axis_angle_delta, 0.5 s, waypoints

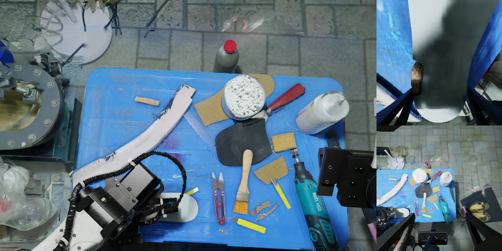R 278 -272 326, 50 -1 -87, 1 -100 1, 94. L 166 101 22, 0 1 -100, -98 -18 0, 93. Camera 204 -33 826, 20 1 -98, 7 -100 0

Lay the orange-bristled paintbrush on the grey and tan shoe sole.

right position: 2.7 -0.7 -2.2; rotation: 0.32 0.27 -0.91 14.4
left position: 1.1 -3.2 4.1; rotation: -0.04 -0.02 1.00 8.9; gripper: 8.6
